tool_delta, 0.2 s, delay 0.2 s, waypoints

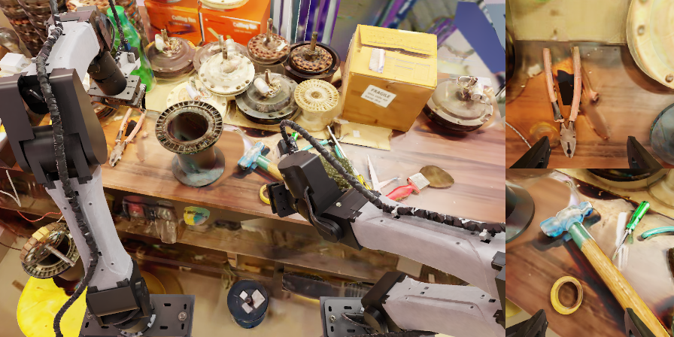R 75 613 360, -23 70 68, 94 -1 33, 67. L -297 575 557, 3 98 21, 98 1 -18, 66. Camera 686, 0 84 55, 100 -1 0

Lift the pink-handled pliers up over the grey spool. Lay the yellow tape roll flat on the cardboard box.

R491484505500505501501 L505474530500501497501
